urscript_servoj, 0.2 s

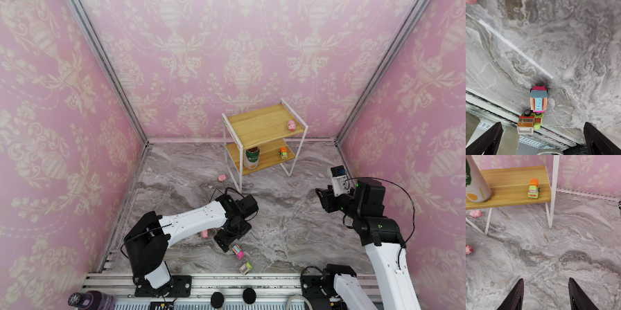R joints -4 46 53 -43 -16 -12, 266 -281 259, 79 21 -58, 26 -97 0, 47. L joints -57 96 70 -62 9 -99, 141 41 88, -13 -10 -99, 67 -75 -1, 86. Camera -101 42 906, 63 1 -77, 0 -100 -1
servoj([-0.0743, 0.8105, 0.9206, -0.7559, -0.2821, -0.2057]) # right
rq_move(127) # right
servoj([-0.9881, 1.6840, 1.2171, -1.0884, 0.1653, -1.7226]) # left
rq_move(23) # left

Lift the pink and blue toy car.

rq_move(126) # right
servoj([-0.9860, 1.6822, 1.2134, -1.1020, 0.1744, -1.7165]) # left
rq_move(21) # left
